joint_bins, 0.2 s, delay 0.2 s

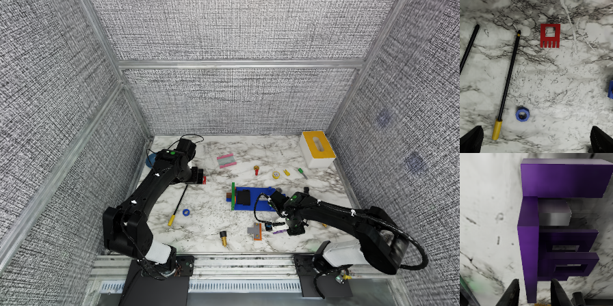R joints 43 78 39 -59 11 -53, 143 -220 41, 4 -24 -97, 99 11 1, 29. L joints -15 85 76 -67 -5 -16, 300 236 180, 26 1 -97, 1 -100 -1, 93. Camera -138 52 897, 64 0 -77, 0 -100 -1

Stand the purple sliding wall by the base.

129 128 128 128 128 129 78 128 128 128 128 128 128 254
